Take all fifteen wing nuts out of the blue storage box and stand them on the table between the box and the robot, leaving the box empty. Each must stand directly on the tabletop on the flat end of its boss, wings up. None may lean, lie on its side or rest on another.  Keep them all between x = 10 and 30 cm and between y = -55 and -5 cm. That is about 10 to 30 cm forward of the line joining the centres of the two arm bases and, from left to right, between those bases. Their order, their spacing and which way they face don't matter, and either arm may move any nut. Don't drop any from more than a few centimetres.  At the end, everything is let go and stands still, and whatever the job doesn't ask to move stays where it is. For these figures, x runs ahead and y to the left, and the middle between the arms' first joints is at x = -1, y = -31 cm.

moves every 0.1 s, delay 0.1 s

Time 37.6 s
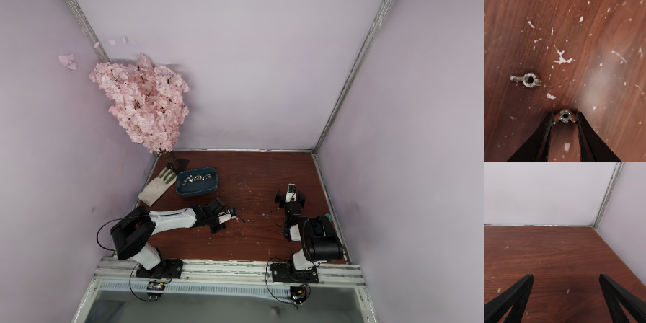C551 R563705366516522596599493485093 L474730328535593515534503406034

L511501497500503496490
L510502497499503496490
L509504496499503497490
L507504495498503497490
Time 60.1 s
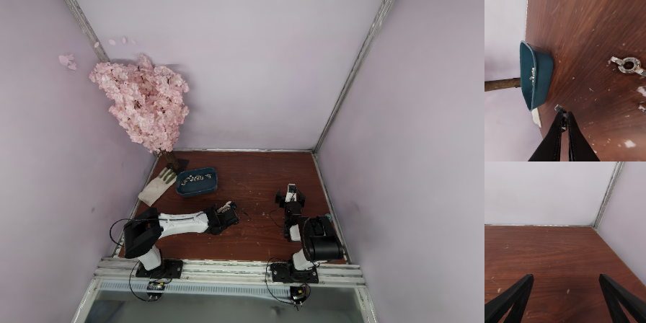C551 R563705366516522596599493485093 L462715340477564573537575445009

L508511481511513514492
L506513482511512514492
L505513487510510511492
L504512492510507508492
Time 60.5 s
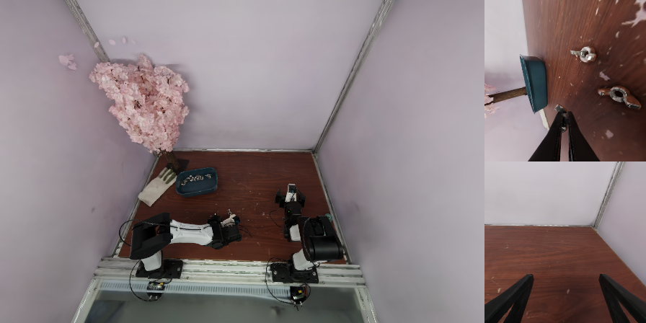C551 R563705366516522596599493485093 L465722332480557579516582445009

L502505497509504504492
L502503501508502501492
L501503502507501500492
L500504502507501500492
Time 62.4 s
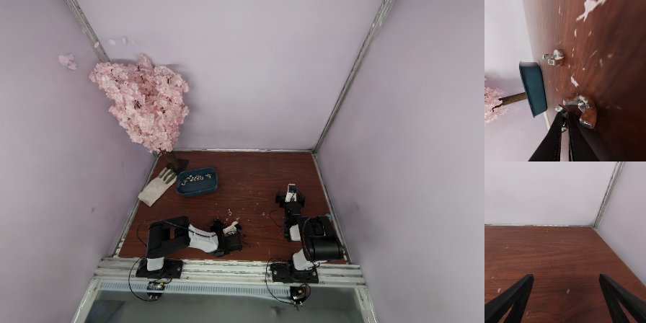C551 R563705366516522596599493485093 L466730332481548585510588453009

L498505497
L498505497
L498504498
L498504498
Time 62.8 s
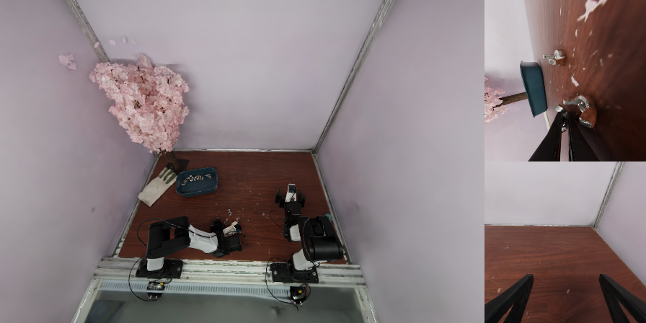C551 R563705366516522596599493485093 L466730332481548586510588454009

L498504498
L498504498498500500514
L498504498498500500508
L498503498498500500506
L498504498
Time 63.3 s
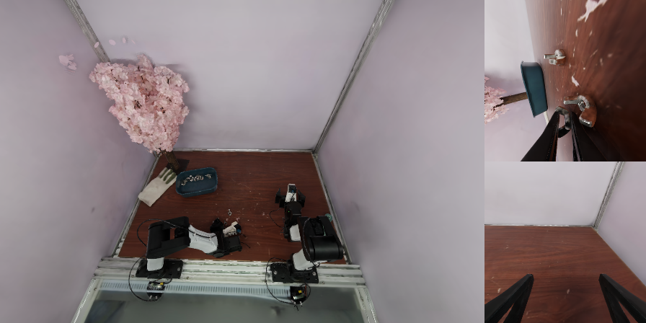C551 R563705366516522596599493485093 L466730332482547586511588454017

L498503498
L498504498
L498504498
L498504498
L498503498
L500500493
L501496487
L503488481
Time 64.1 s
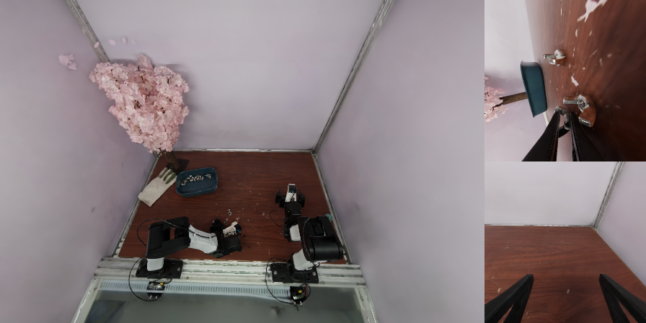C551 R563705366516522596599493485093 L466730331482547586511588454017

L505480478
L503469485
L500458493500497498500
L495450507502492494500
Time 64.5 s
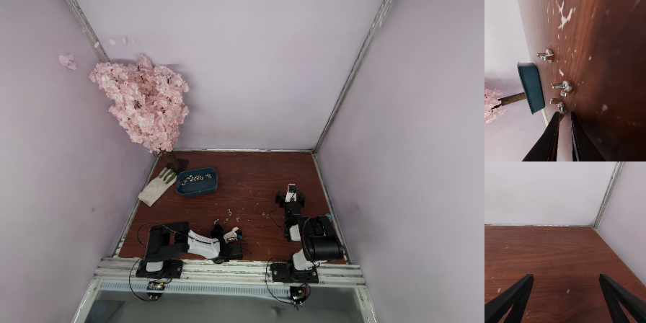C551 R563705366516522596599493485093 L466728324482553583509585448017

L493448515503489490500
L489452523503486487500
L484457528502483486500
L483459530502482484500
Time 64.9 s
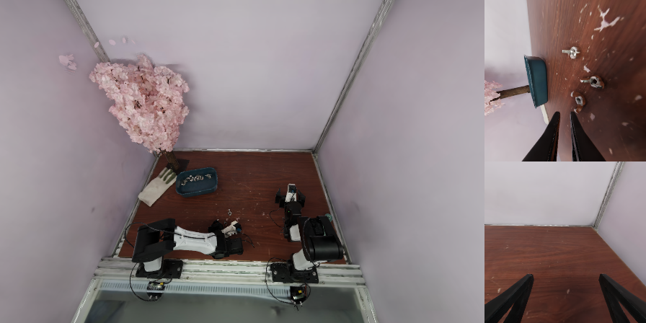C551 R563705366516522596599493485093 L464718328478556579524582448017

L485460530502481483500
L485461530503481482500
L485461530504481481500
L484462530504480481500
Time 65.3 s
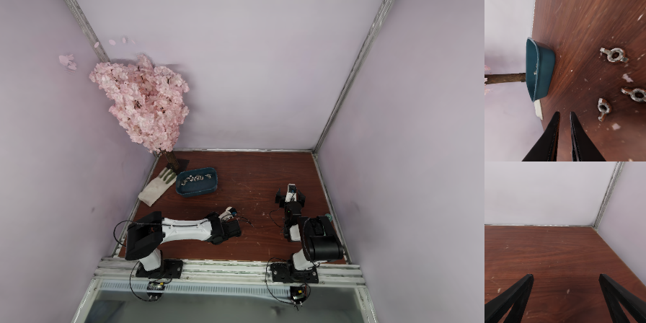C551 R563705366516522596599493485093 L460711337472563573547575453017

L484462530504480481500
L485463531505479481500
L484464530505479481500
L483466530506479482500
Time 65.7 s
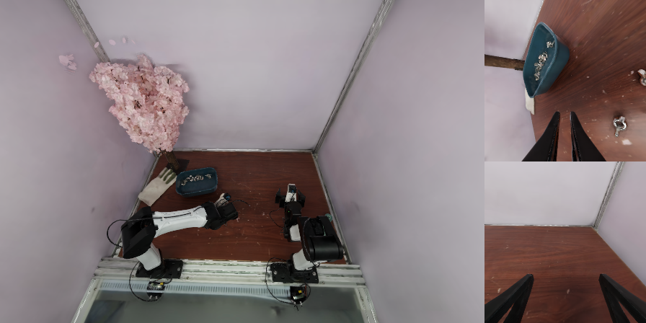C551 R563705366516522596599493485093 L456706346468569565568565465017

L482468530506479482500
L482469529507479482500
L482471529507478482500
L482473529507478483500
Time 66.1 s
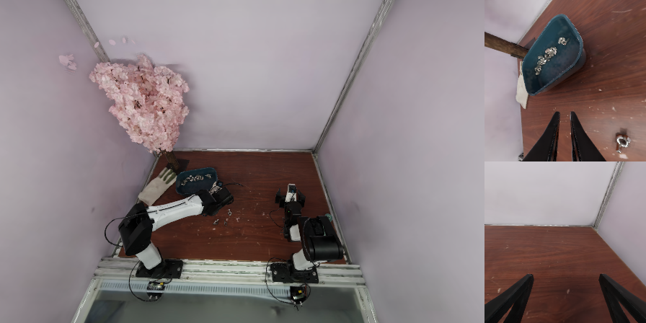C551 R563705366516522596599493485093 L451702355467574559583552482017

L482476530507478483500
L482481530506477485500
L482486529506477485500
L482487529506477485500
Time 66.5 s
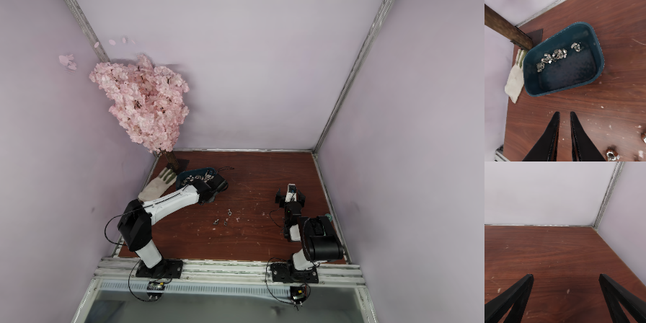C551 R563705366516522596599493485093 L446700364467578553593537503017

L481488529507477485500
L481488530507477486500
L481489530508477486500
L481491530508477486500
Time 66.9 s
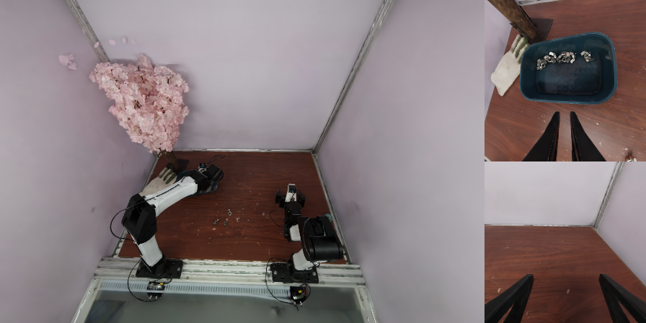C551 R563705366516522596599493485093 L442701372468582547594522525017

L481492530508476486500
L481493532509476486500
L482494533509476486500
L481496533510476486500
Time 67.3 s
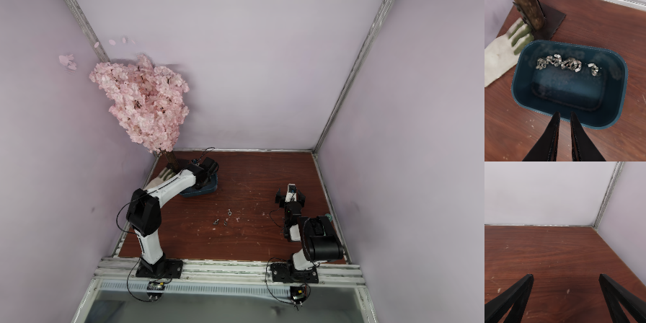C551 R563705366516522596599493485093 L437704379470586541588509546017

L481496534510475486500
L481497534511475486500
L482497535511475487500
L482499535511475487500
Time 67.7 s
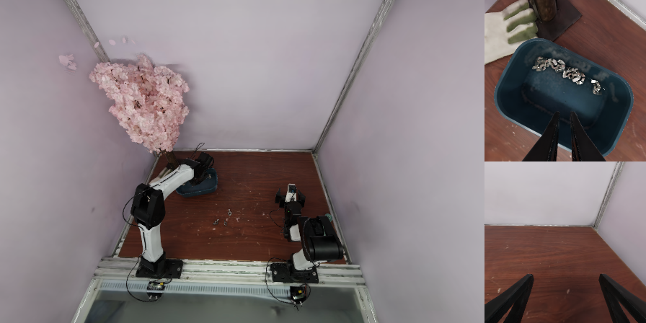C551 R563705366516522596599493485093 L432709388473589537575495566017

L482499535511476488500
L485495527509482492500
L487496521508487494500
L489497517508490496500
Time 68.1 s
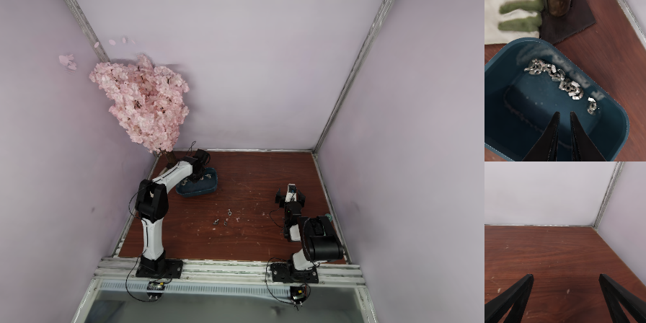C551 R563705366516522596599493485093 L429713394476590535560486579017

L489498517508492498500
L487501515506492499500
L487503511505494501500
L487503508504495502500
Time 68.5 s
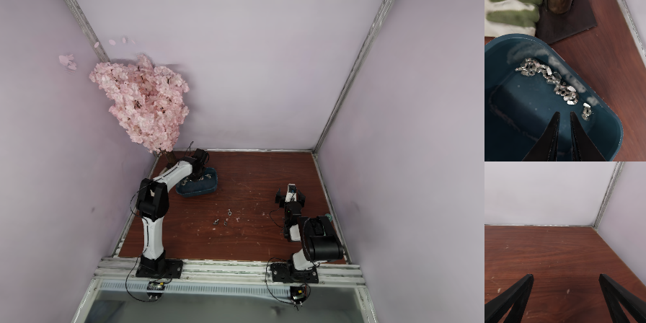C551 R563705366516522596599493485093 L429716397478590537555480581017

L488501507504496502500
L488499508504497502500
L488500508504497503500
L487499507503497503500
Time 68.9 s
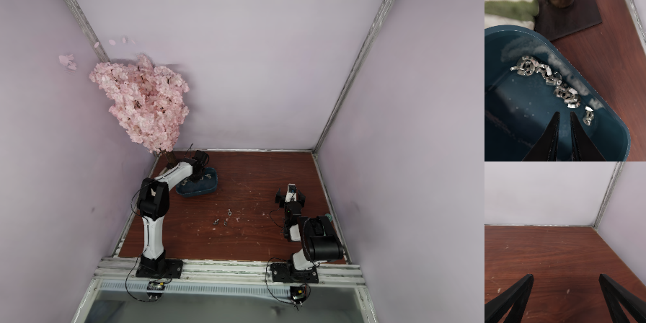C551 R563705366516522596599493485093 L429719397478590537554479582017

L488497506503497503500
L488494506503497503500
L488492505503498503500
L488492505503498503500
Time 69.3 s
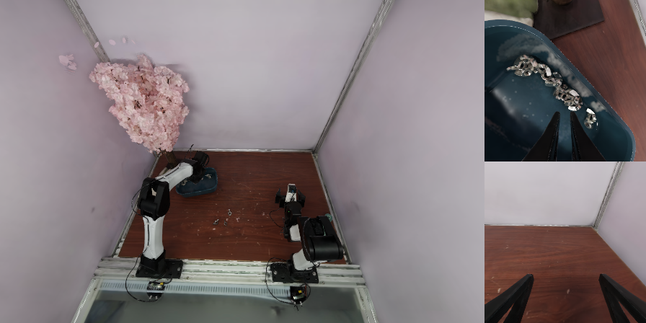C551 R563705366516522596599493485093 L429720397478590537554479582017

L488492505503498503500
L488491505503498504500
L488490505503498504500
L488490505503497504500
L488490505503497504500
L488490505503498504500
L488490505503498504500
L488490505503498504500
L488490505503498504500
L488490505503498504500
L489490505503498504500
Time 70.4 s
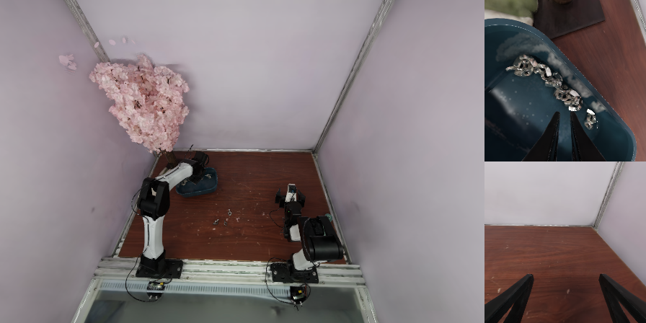C551 R563705366516522596599493485093 L428720397478590537553479582017

L491491505503498503500
L495491504503499502500
L497492504
L498492503
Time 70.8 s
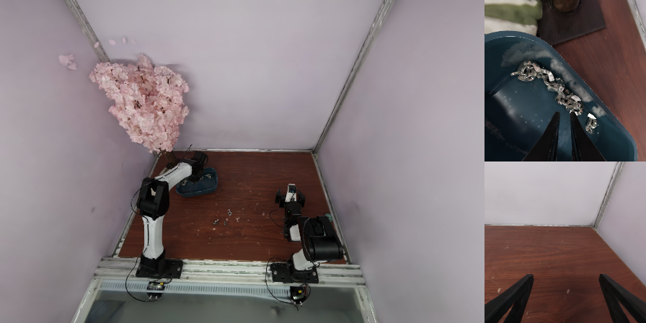C551 R563705366516522596599493485093 L426720398476590537553479583017

L498492503
L497492503
L498492503
L498492503
L498492502
L498492503
L496497503
L495501503503501500500
L494505502504502500500
L495506501504503500500
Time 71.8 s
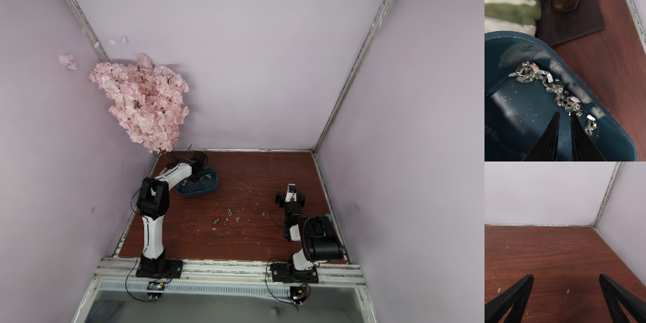C551 R563705366516522596599493485093 L425723398476590538552479583017

L498499504505503499500
L501493508506503498500
L502491509506502498500
L502491507505502498500
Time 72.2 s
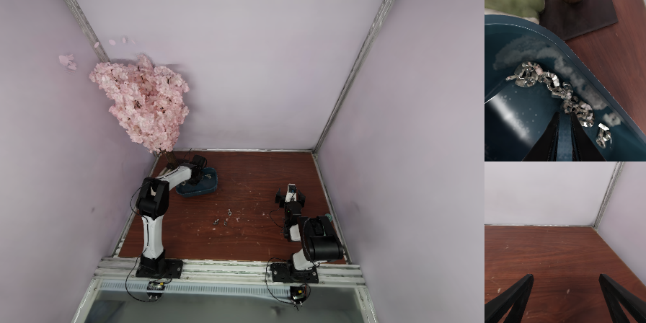C551 R563705366516522596599493485093 L424727398476589539553478582017

L502493505504502498500
L502495504503502498500
L501494503503502499500
L501493503503502499500
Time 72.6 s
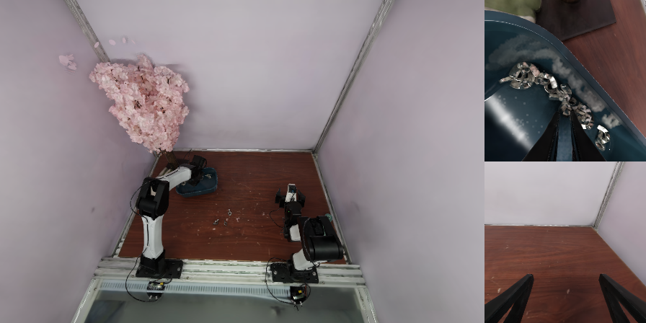C551 R563705366516522596599493485093 L424727398477589540554477581017

L501492502
L502491503
L502490503
L502490503
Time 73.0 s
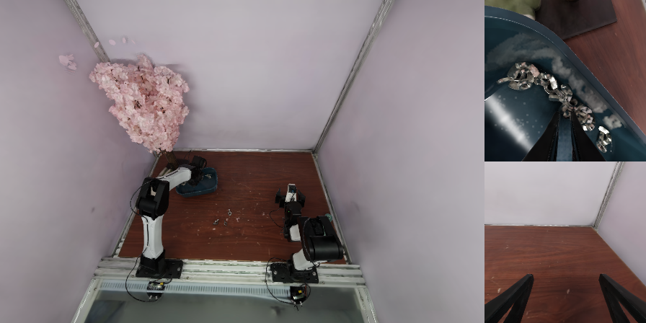C551 R563705366516522596599493485093 L424728398477588541554477581017

L502490503
L501490503
L502490503
L502490503
L502490503
L502490502
L502490503
L501491502
L501490502
L502490502
L501491502
L501491502
L501490502
L501491502
L501491502
L501491502
L501490502
L501491502
L501491502
L502488502
L502485503
L502485503
L502485503
L501488502
L501491502
L501492502
L501495502
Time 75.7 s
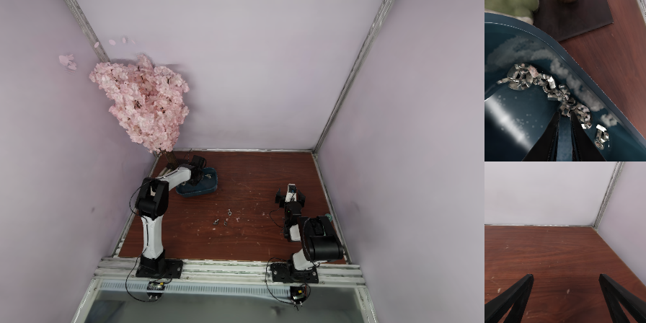C551 R563705366516522596599493485093 L424727398478588541555476580017

L501495501
L501495502
L501495502
L501495501
L501495502
L501495502
L501495502
L501495501
L501495502
L501495502
L501495501
L500495502
L500495501
L501496501
L500496501
L500496501
L501496501
L500496501
L500496501
L500496501
L500496501
L500496501
L500497501
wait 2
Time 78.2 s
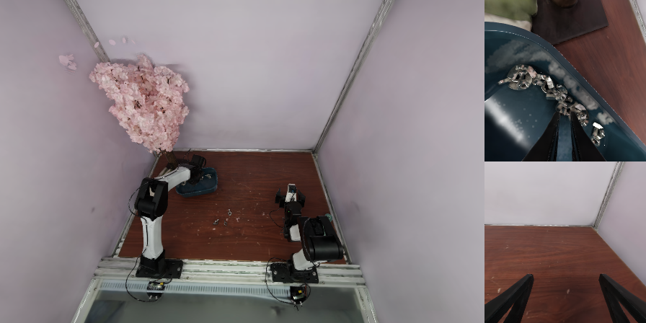C551 R563705366516522596599493485093 L424725399479588543555474580017

hold
hold
L501502500
L501503501
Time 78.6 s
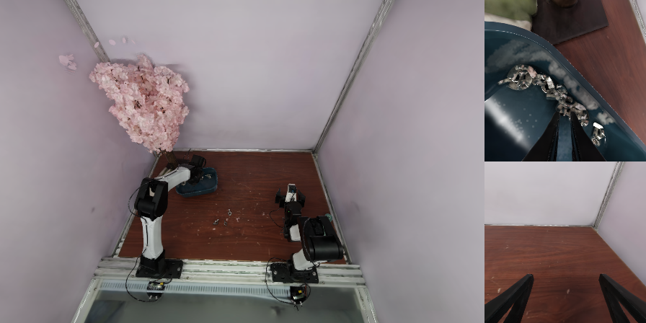C551 R563705366516522596599493485093 L424725399479588543555474580017

L501504501
L501506501
L501508501
L500510501
L500512500
L500514499
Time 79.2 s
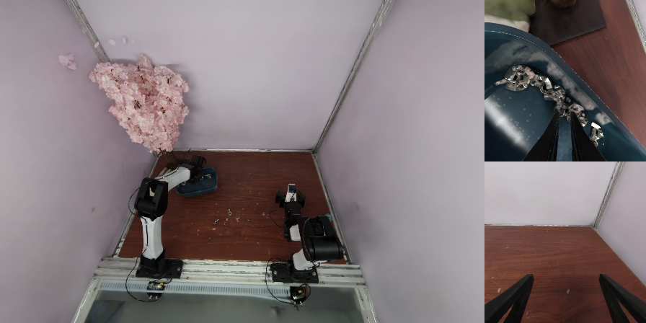C551 R563705366516522596599493485093 L424725400479587544555473579017

L500515499
L500515499
L500514499
L499515498497500501500
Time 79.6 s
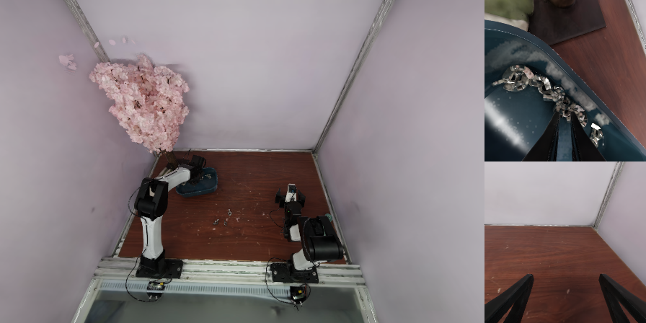C551 R563705366516522596599493485093 L425726400479587545554472579017

L499515498497500501500
L499515498496500501500
L499515497496500501500
L500515497496500501500
L500515497496500501500
L500515497496500501500
L500515497496500501500
L500515497496500501500
L500513498497500501500
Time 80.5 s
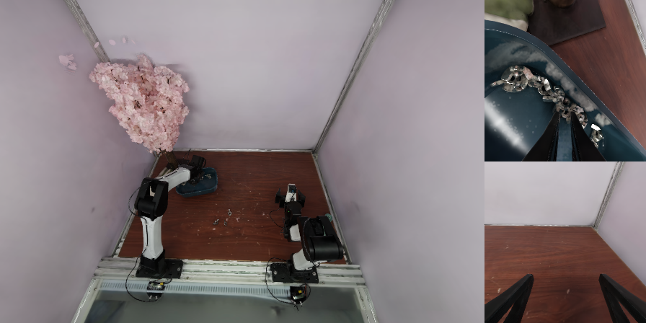C551 R563705366516522596599493485093 L424727400479587544555473579017

L500510498
L500504500
hold
hold
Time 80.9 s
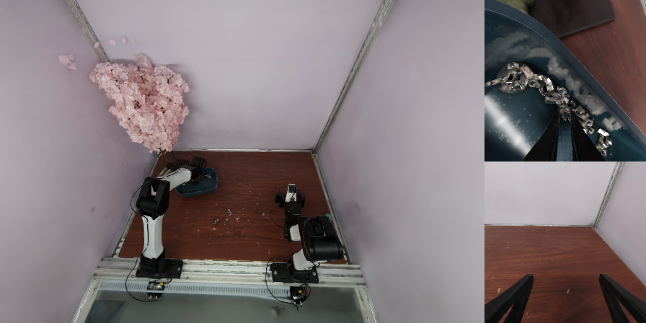C551 R563705366516522596599493485093 L424729399479588543555475580017

L500500500500500500483
L500500500500500500483
L500500500500500500492
L500500500500500500492
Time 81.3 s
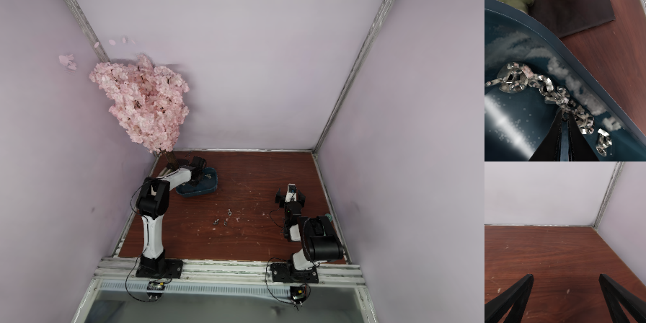C551 R563705366516522596599493485093 L424729399479588543555475580009

L500500500500500500492
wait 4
L500494500
L501488500
L500480500
L500473501
L501464502
L501456502
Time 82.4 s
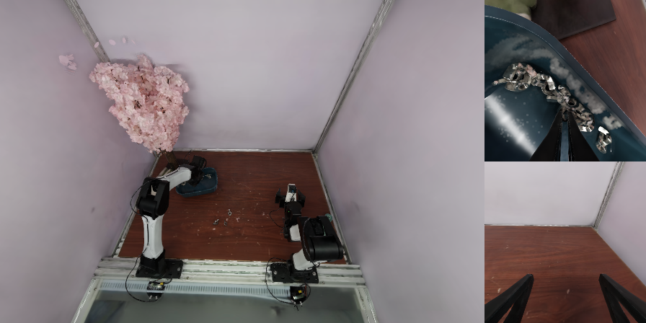C551 R563705366516522596599493485093 L424727399478589540555477580009

L504450499502501499492
L507446495503502499492
L515450488503505499492
L521457481502508499492
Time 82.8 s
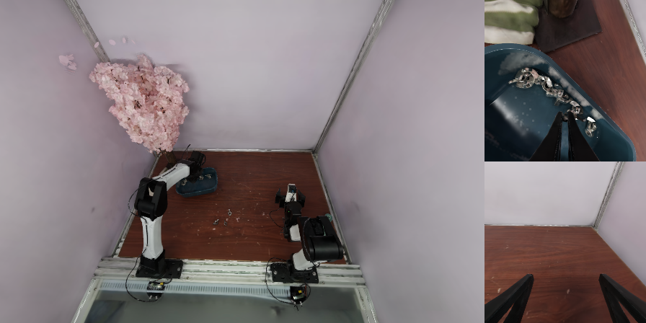C551 R563705366516522596599493485093 L424717399478589541555477580009

L528464477501511499492
L532470474500513499492
L531476471500513499492
L529478471500513499492
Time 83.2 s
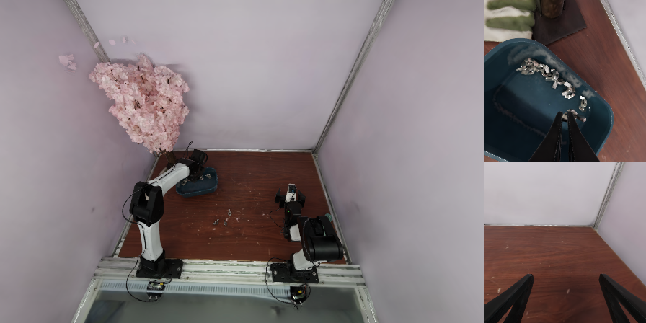C551 R563705366516522596599493485093 L432709393484589543563476573009

L529478471500513499492
L530477473501513498492
L530477473501513498492
L530479472500513498492
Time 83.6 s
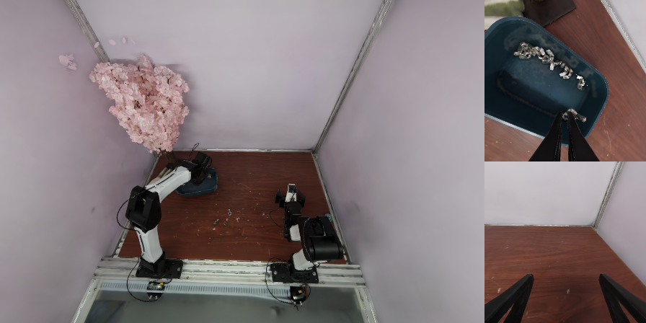C551 R563705366516522596599493485093 L441706385490589544572476565009

L529480471500513499492
L529482470500513499492
L529485469500513499492
L529486470501513499492
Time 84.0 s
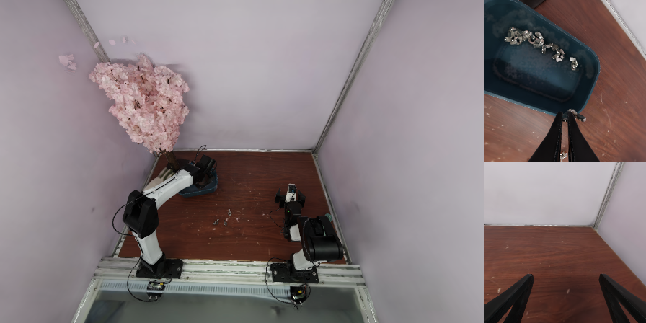C551 R563705366516522596599493485093 L450703377496590544580476556009

L529487470501513498492
L529488471501513498492
L529488471501513498492
L530490472501513498492
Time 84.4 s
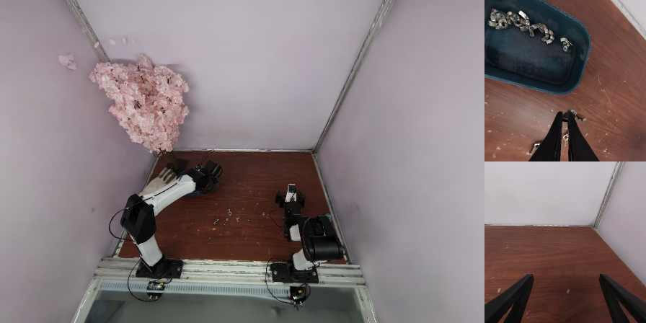C551 R563705366516522596599493485093 L459702369502590543586476545009

L529493471501513498492
L529495472501513498492
L529496472502513497492
L530495474502513496492
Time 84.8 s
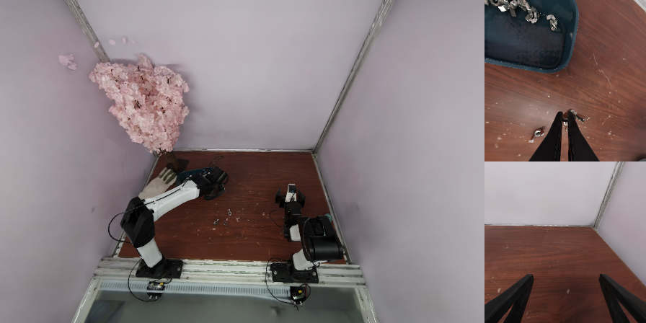C551 R563705366516522596599493485093 L467704360507591540592478534009

L531495475503512496492
L532495477503512496492
L531498477503512496492
L530501477502512496492
